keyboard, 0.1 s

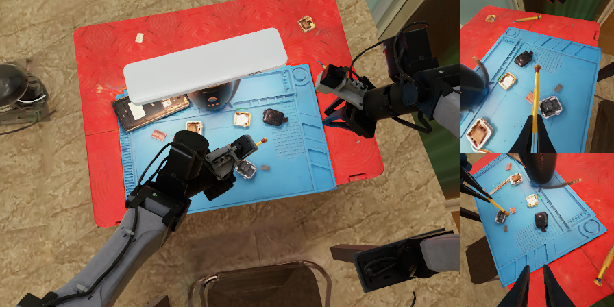R 202 717 241, -61 79 4, 32 20 93, 21. L 4 753 160, 57 70 43, 53 9 -84, 7. Camera 817, 0 97 22, 100 0 0

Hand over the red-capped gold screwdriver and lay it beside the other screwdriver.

R> a4 r4 s4 q2 L> d13 r3 w1 i1 e5 j1 x6
